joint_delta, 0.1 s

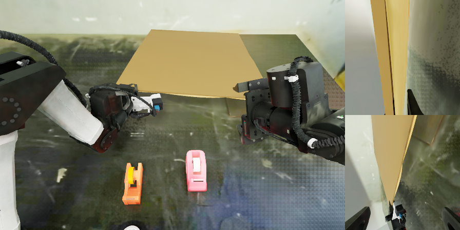R joints 30 65 37 -6 10 97, 320 -160 158, 79 25 -56, -53 -17 -83, 94. L joints -24 121 45 68 -14 89, 482 139 91, 98 -17 -12, -12 3 -99, 10. Camera -42 -2 515, 68 2 -73, 2 -100 -1

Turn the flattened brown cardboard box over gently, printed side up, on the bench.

L496479479499499392490
